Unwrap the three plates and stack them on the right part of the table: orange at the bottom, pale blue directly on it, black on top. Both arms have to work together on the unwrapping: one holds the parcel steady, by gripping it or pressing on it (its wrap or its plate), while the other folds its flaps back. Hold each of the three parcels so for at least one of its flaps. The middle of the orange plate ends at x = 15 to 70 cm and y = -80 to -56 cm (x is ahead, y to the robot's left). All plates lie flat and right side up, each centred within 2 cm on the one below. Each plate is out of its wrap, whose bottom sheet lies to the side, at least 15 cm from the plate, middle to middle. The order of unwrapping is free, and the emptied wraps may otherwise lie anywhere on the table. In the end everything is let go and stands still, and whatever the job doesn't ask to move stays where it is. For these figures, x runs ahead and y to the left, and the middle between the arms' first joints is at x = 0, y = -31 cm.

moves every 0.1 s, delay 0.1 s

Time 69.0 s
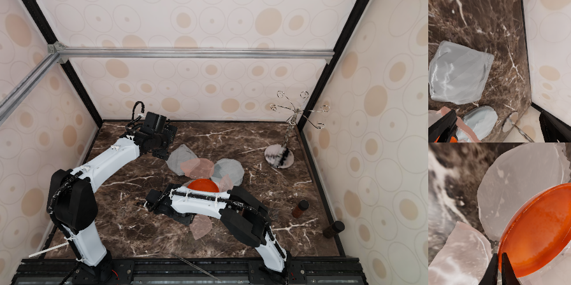C551 R485709332527589536531456584003 L461680393525576560528435571096

R481479515512499509500
R483480515511500508500
R486480514510500507500
R490482511508500505500
R495488506506500503500
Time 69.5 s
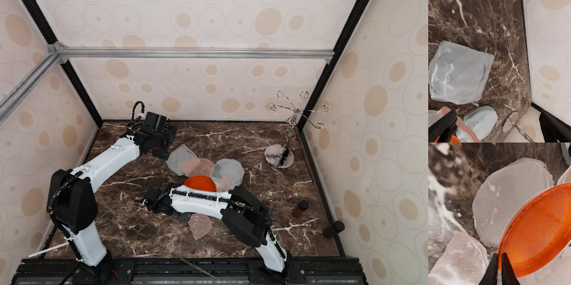C551 R482706336522588542534453581003 L461680393525576560528435571096

R498495502503500501500
hold
R501503499
R501503499
R501503499
R501503499
R501503499
R501503499
R501503499
R501503499
R501503499
R504485500
R508467501
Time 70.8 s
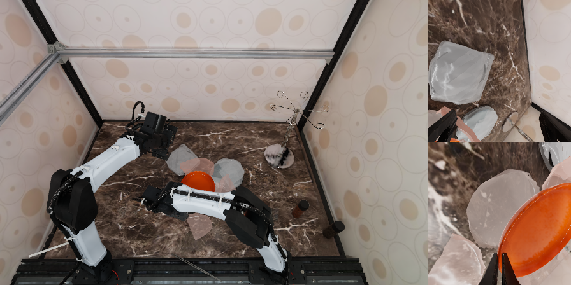C551 R481703337520587546535450579003 L461680393525576560528435571096

R519448506
R528434510
R543432513
R552437515499498498500
R559448515498496496500
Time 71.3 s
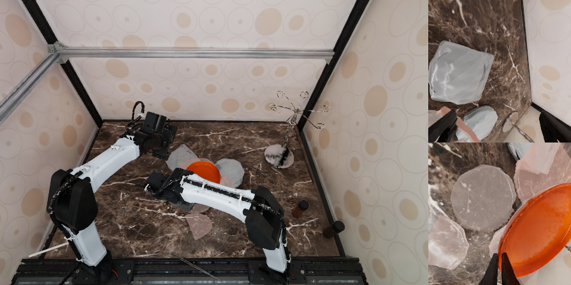C551 R490682341518586547539450578003 L461680393525576560528435571096

R560456515498494495500
R554466513498494496500
R549475510497493496500
R544483507497493495500
R529492503496493496500
